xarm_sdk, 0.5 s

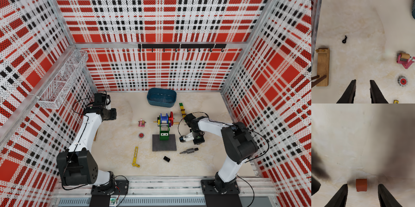R 275 -235 19, 4 -26 -97, 99 14 0, 45. L 363 329 194, 53 5 -85, 8 -100 0, 22. Camera -125 52 895, 64 0 -77, -1 -100 0
right.set_servo_cartesian([275.4, -235.3, 19.1, 179.7, 15.0, 98.1])
right.set_gripper_position(424)
left.set_servo_cartesian([363.4, 328.5, 194.1, -179.7, -31.8, 4.6])
left.set_gripper_position(203)

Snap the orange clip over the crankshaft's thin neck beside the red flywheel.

right.set_servo_cartesian([274.7, -234.7, 10.8, 179.9, 14.7, 98.0])
right.set_gripper_position(427)
left.set_servo_cartesian([363.4, 328.4, 194.1, -179.7, -31.8, 4.6])
left.set_gripper_position(209)
